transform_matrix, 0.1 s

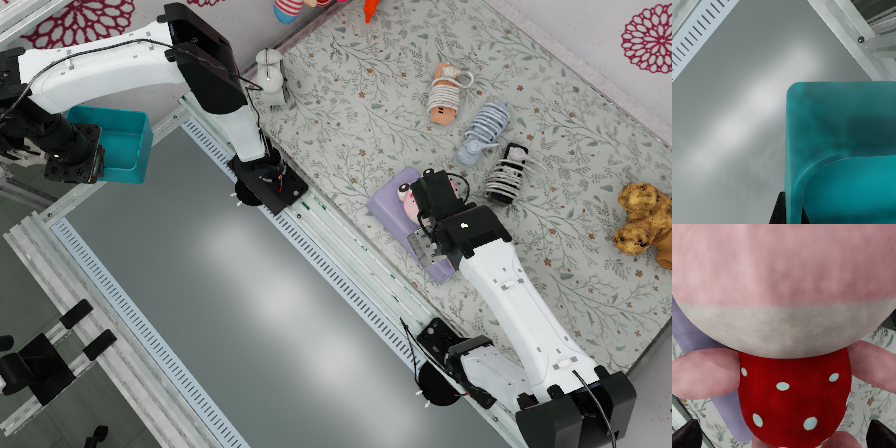R 144 -93 129, 36 -1 -93, 89 -30 34, 91. L -269 437 210, -13 7 -99, 70 71 -4, 3. Camera -134 -61 863, 17 18 -97, 72 -69 0
right matrix: 0.278 0.891 0.358 0.144 0.955 -0.295 -0.008 -0.093 0.098 0.345 -0.934 0.129; gripper: 0.091
left matrix: -0.699 0.704 -0.127 -0.269 0.701 0.709 0.073 0.437 0.141 -0.038 -0.989 0.210; gripper: 0.003

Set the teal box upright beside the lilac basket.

right matrix: 0.307 0.883 0.356 0.132 0.949 -0.312 -0.043 -0.108 0.074 0.351 -0.933 0.157; gripper: 0.092
left matrix: -0.555 0.824 -0.113 -0.247 0.822 0.564 0.076 0.440 0.126 -0.051 -0.991 0.212; gripper: 0.000
